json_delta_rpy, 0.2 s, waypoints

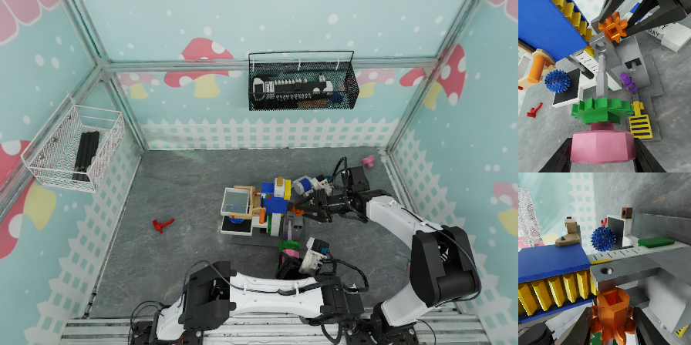R 313 -89 178, 7 92 -38, -3 -38 -93, 39. L 157 -44 173, 84 19 -50, -11 -85 -52, 57. Camera -121 48 892, 63 -1 -77, -1 -100 0

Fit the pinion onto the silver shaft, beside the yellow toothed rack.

{"right": {"position": {"x": -0.8, "y": -0.6, "z": -2.0}, "rotation": {"roll": -0.4, "pitch": 0.2, "yaw": -0.2}, "grip": 0.00}, "left": {"position": {"x": 0.0, "y": 0.2, "z": -0.3}, "rotation": {"roll": 0.1, "pitch": 0.1, "yaw": -0.1}, "grip": 0.18}}
